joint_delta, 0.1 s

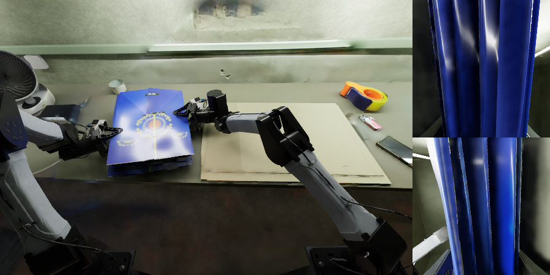R joints 33 165 128 24 -50 77, 508 146 50, 12 98 -15, 4 -15 -99, 61. L joints 27 126 68 -27 84 -1, 402 348 67, 46 -88 -11, -1 -13 99, 60. Camera -50 10 554, 66 3 -75, -1 -100 -5

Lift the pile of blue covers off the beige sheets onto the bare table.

R500500500501501500496 L503504503508527500497
